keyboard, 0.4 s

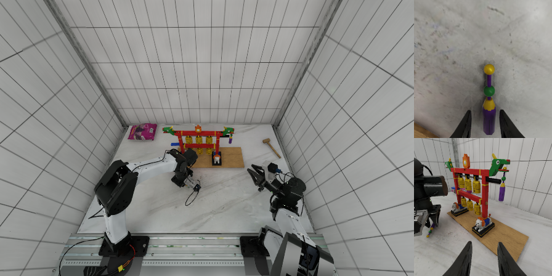R 203 609 323, -67 4 74, 74 1 67, 30. L -130 776 329, 1 100 1, -59 2 -80, 35. Camera 794, -1 77 64, 100 1 0

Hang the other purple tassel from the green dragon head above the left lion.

L> f1 w1
